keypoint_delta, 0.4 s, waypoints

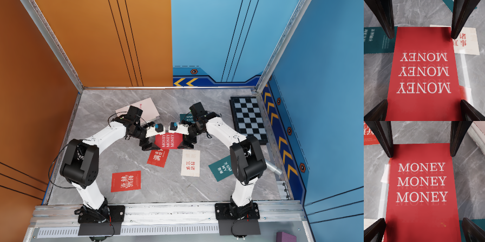R 5 886 451, -64 77 -2, -2 1 100, 93. L -102 893 446, 71 70 2, 2 1 -100, 90. Camera 991, 2 85 53, 100 -2 0

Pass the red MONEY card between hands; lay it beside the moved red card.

R526469493500500496499498505 L484498466525498570471481548
